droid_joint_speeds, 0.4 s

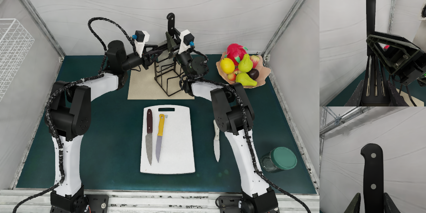R joints 20 150 107 76 -11 4, 616 -37 255, 71 47 53, 53 -85 4, 32. L joints -15 134 96 38 43 0, 577 21 204, 53 -85 0, -85 -53 0, 32. Camera 5 -10 712, 50 3 -87, 1 -100 -3

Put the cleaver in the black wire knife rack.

[0.04, -0.02, -0.04, 0.00, 0.15, -0.10, 1.00, 0.00, 0.00, 0.00, 0.00, 0.00, 0.00, 1.00]
